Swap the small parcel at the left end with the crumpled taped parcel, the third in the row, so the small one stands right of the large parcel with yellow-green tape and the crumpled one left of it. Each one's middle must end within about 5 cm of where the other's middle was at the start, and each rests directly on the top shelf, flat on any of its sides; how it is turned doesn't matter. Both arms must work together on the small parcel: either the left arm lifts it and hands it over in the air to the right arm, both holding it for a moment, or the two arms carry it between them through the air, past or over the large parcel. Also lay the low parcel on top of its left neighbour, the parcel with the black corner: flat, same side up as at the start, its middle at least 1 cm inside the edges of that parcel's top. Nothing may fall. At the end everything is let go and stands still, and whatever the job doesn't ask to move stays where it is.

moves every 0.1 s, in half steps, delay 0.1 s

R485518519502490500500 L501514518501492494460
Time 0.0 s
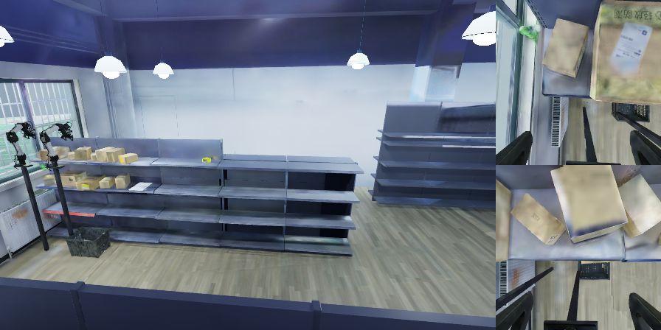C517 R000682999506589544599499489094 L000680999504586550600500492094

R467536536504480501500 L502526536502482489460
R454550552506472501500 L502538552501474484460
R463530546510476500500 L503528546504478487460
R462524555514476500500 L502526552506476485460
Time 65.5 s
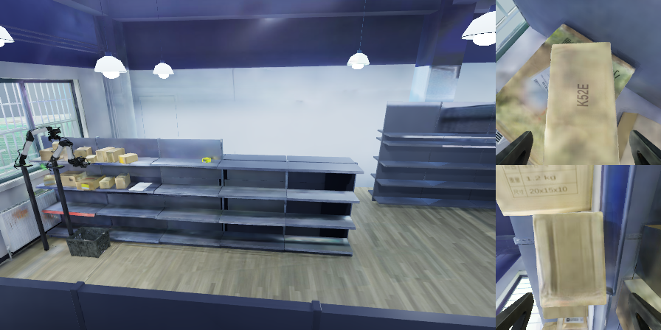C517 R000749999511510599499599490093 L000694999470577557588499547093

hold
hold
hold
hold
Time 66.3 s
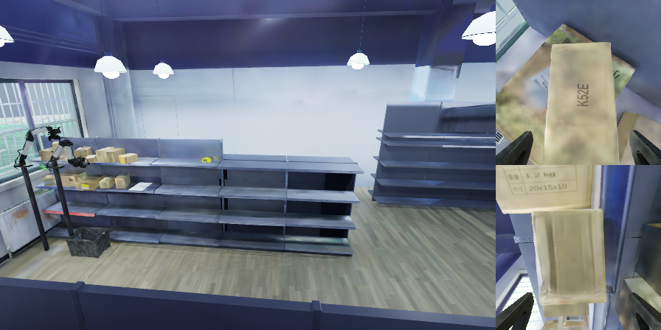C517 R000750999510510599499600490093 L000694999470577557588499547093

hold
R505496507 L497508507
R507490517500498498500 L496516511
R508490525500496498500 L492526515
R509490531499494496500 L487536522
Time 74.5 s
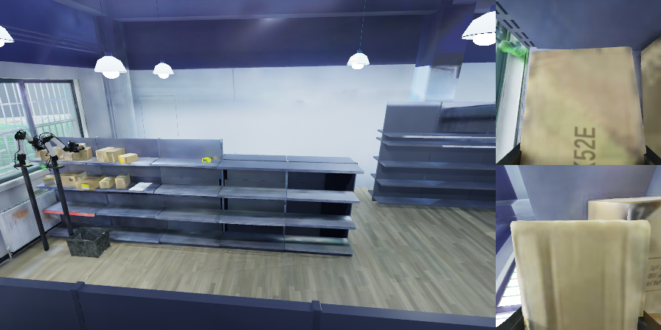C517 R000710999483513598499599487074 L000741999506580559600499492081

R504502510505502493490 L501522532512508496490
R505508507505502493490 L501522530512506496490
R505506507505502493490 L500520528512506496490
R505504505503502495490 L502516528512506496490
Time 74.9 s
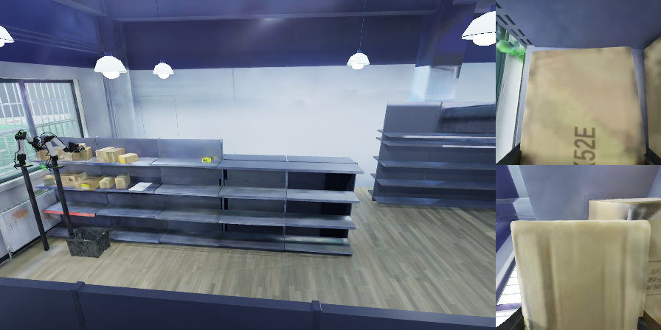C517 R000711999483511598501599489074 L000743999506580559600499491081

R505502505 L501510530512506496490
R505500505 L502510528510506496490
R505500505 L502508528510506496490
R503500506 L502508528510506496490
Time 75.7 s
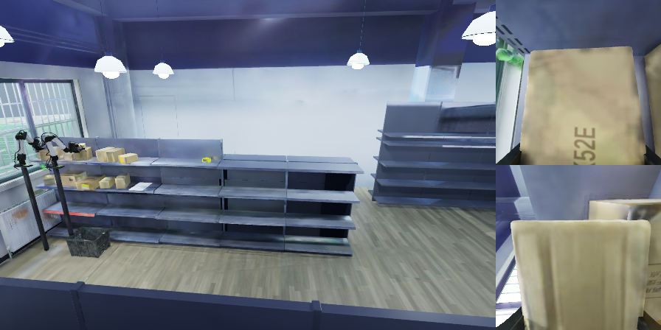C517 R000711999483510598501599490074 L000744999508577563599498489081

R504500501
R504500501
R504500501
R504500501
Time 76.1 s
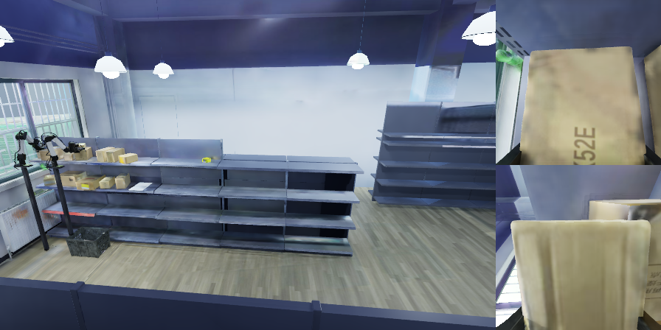C517 R000711999483510598501599490074 L000744999509577563599498488081

R504500501
R504500501 L501502496
L501502496
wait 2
R504500499500502498520 L501502496498500500514
R504500499500502498520 L499500496498498500514
R502498500500500498514 L499500496498498500510
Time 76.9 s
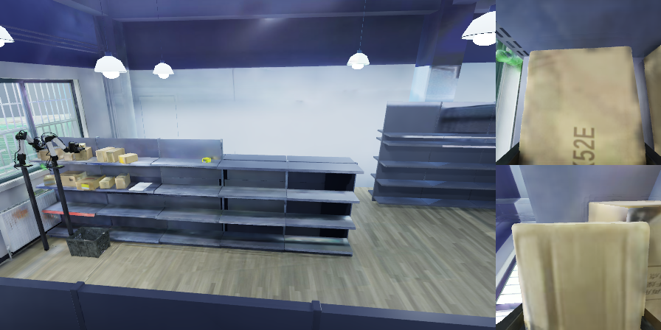C517 R000712999485511598501599489086 L000745999509577563599498488088

R496496499
R494494499 L496496503
R494492499 L497494505
R494492499 L497494505
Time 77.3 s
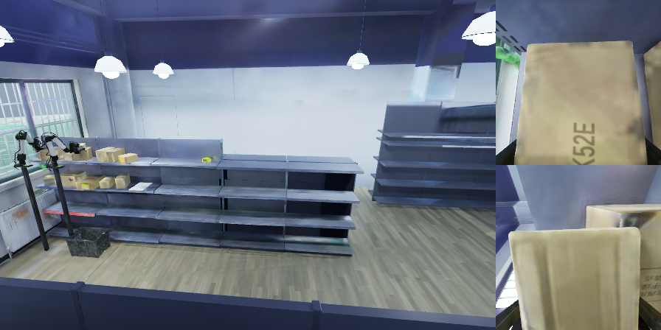C517 R000712999486512598501599488093 L000745999509578562599497488093

R494492499 L497496505
R496492499 L494496503
R496492499 L494496503
R497490482 L495484495
R501490467 L496472485
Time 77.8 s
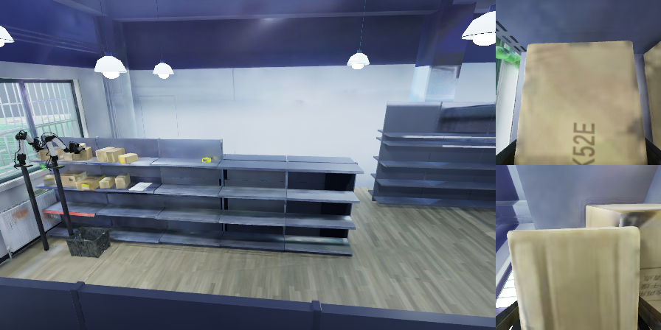C517 R000712999485512598502599488093 L000745999509578562599497488093

R502490451 L496462474
R503496443 L497450466
R497508428 L495442456
R497512419 L493448446
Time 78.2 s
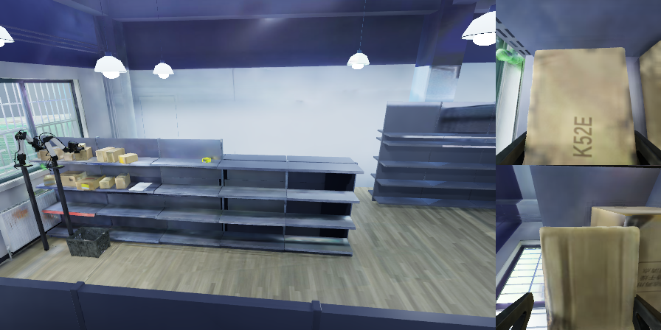C517 R000709999486510599503599491093 L000741999509577563599498489093

R496512413 L495454430
R491516420497494507500 L498458421
R484522436495492509500 L500464425494504499500
R477524459495492509500 L503470431496506499500
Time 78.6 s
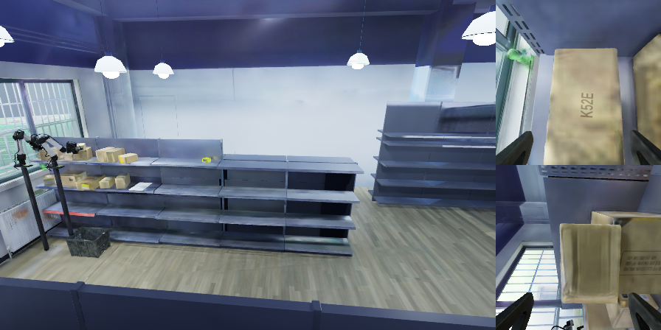C517 R000707999489509599506599492093 L000731999506576565600499492093

R476524477495492509500 L506480438496508499500
R478524487495494509500 L511488440493508497500
R484522490497496509500 L512488447495508497500
R489520492497498509500 L513490453495508497500
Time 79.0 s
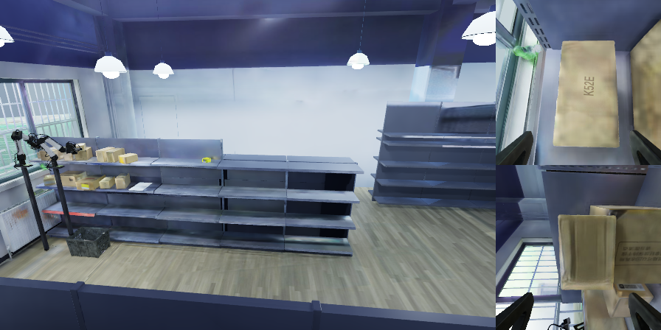C517 R000708999485510598505599491093 L000727999506576564600499492093

R491518491497500507500 L511492458497508496500
R493514493 L512494462497508496500
R497508496 L512494462497508496500
R498504498 L512492462498508498500
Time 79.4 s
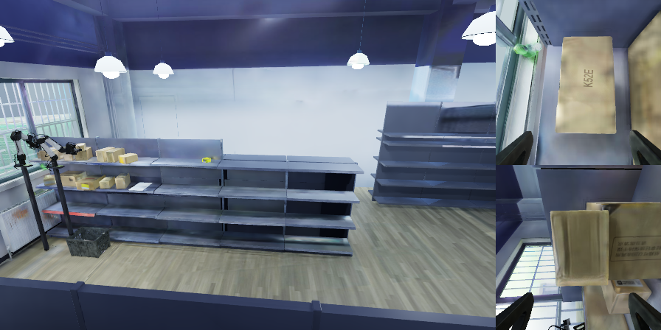C517 R000710999485510598502599490093 L000725999506577564600499492093

L513494466498508498500
L513498470498506498500
L512502474497506496500
L512504476497506496500
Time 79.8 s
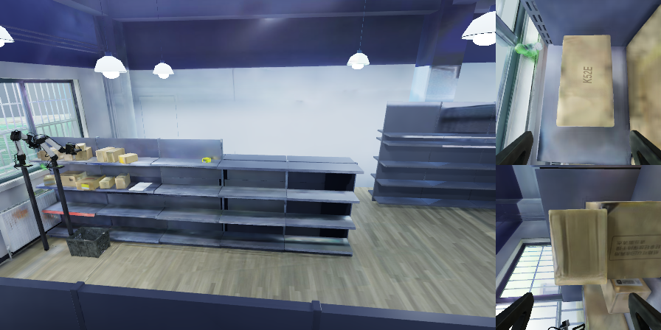C517 R000710999485510598502599490093 L000724999506577564600499492093

L513502478497506496500
L513502478498506498500
L511500482500506498500
L506500489
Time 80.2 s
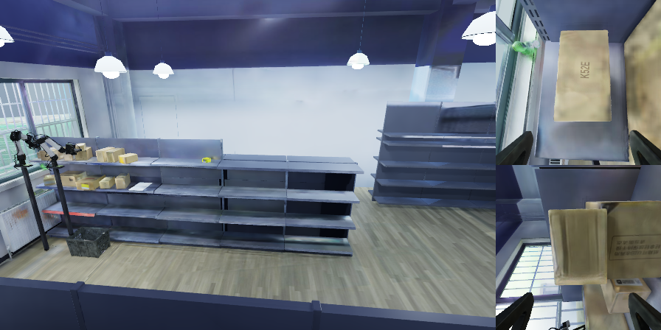C517 R000710999485510598502599490093 L000724999508577563600498490093

L503500495
hold
hold
hold
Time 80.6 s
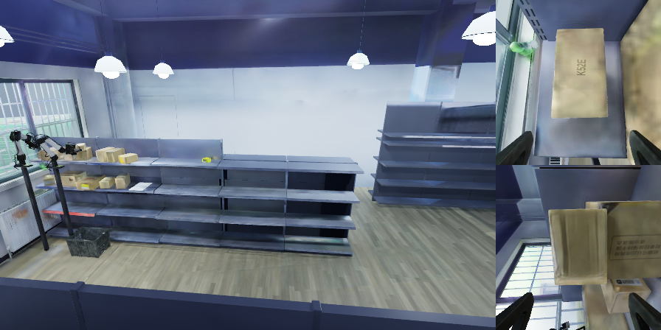C517 R000710999485510598502599490093 L000724999509577563599498489093

hold
hold
hold
hold
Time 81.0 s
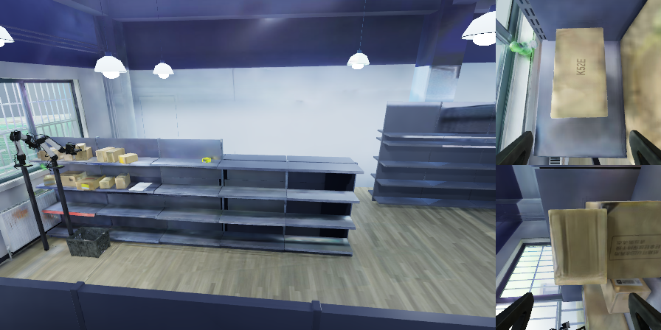C517 R000710999485510598502599490093 L000724999509577563599497489093

hold
hold
hold
hold
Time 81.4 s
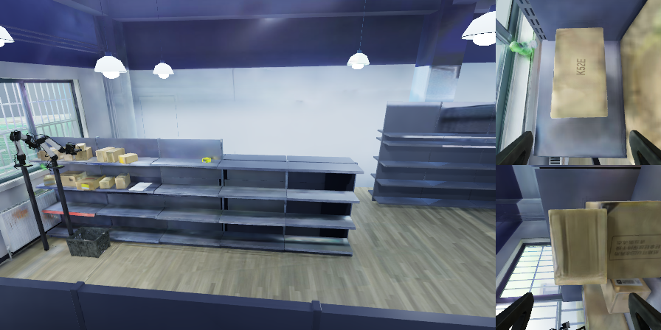C517 R000710999485510598502599490093 L000724999509577563599497489093

hold
hold
hold
hold
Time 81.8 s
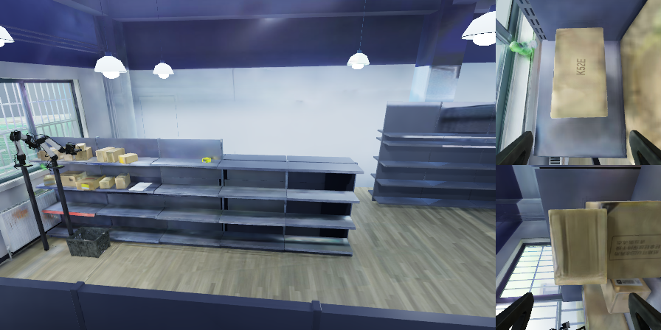C517 R000710999485510598502599490093 L000724999509577563599497489093

done
